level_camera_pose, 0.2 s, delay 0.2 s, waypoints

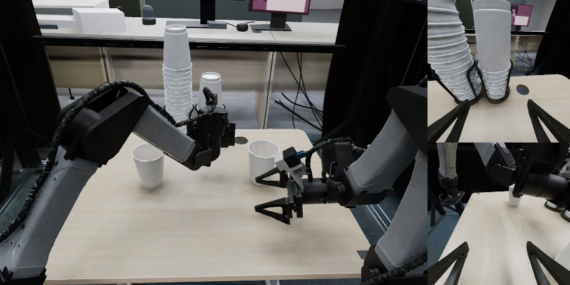R 115 460 499, -97 20 14, 14 -1 99, 93. L 2 433 759, 4 21 98, 100 0 -4, 92. Camera 553, 1 54 84, 100 -2 0
R529615375403520514514499599093 L500608440504521598600500496092

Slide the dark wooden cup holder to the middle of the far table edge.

done
